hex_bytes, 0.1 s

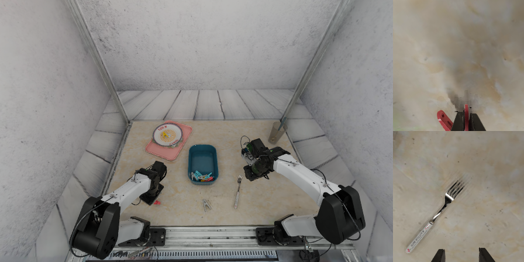R 260 758 384, -8 98 18, 94 1 35, 32. L -227 838 305, -18 98 5, 50 5 87, 3. Camera 879, -1 74 67, 100 1 0

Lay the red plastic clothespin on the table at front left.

800800800800800800A757F680982A7F28067FAFFF
